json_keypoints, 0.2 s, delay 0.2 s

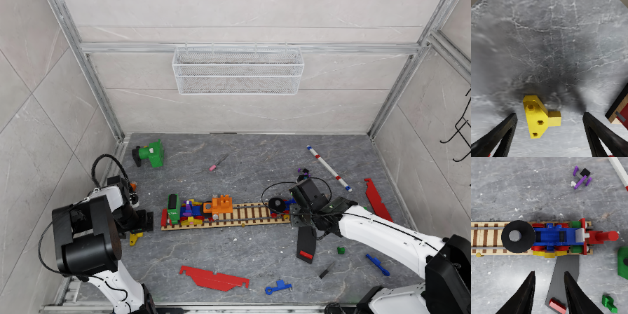R 291 -151 109, 51 4 -86, 7 -100 0, 39. L 267 393 15, 1 -4 -100, 21 -98 4, 90. Camera -120 65 888, 64 -1 -77, 0 -100 1
{"right": {"points": [229.5, -155.0, 211.9, 288.9, -121.1, 109.0, 293.2, -180.0, 109.0]}, "left": {"points": [265.9, 397.0, 134.7, 278.3, 339.2, 16.7, 254.9, 446.2, 12.7]}}

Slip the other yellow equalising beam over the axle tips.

{"right": {"points": [229.5, -155.1, 211.9, 288.8, -120.7, 109.0, 293.3, -180.4, 109.0]}, "left": {"points": [264.6, 399.1, 171.2, 274.5, 341.9, 52.8, 256.3, 450.0, 49.8]}}
